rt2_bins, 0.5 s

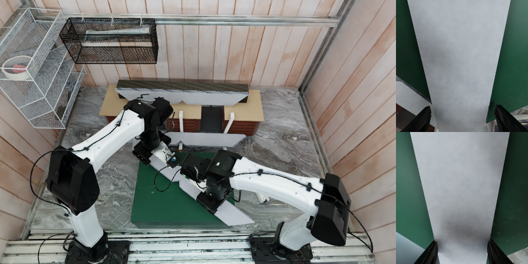R 125 -76 141, 1 1 -100, 76 -65 0, 59. L 292 125 140, -1 0 -100, -77 64 1, 72. Camera -123 -11 898, 56 -2 -83, -2 -100 1

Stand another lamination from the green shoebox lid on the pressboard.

0 128 128 128 128 128 128 115 128 128 127 128 128 128 49
